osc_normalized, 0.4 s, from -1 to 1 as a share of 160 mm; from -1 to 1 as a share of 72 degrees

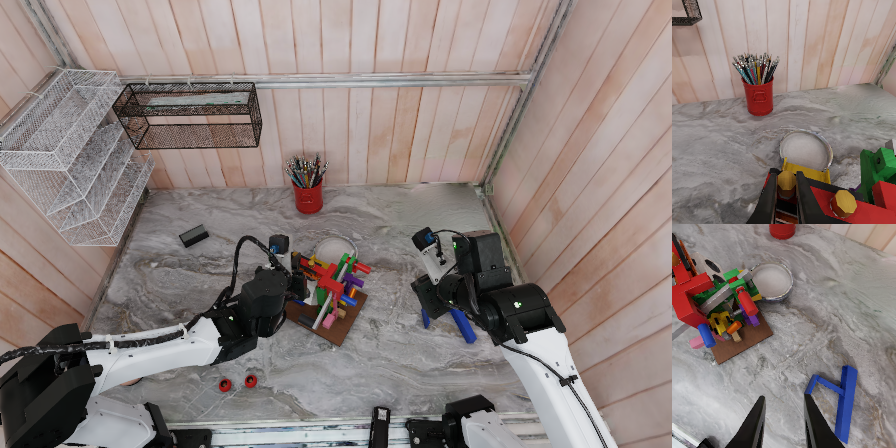R 234 -229 241, 59 32 -74, 49 -87 1, 26. L 329 29 199, 93 -27 -25, -27 -96 5, 13. Camera -115 -55 858, 63 -1 -77, -3 -100 -1

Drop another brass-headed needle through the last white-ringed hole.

[0.000, 0.000, 0.000, 0.000, 0.000, 0.000, 0.51, -0.123, 0.089, -0.030, 0.022, 0.022, 0.018, 0.57]
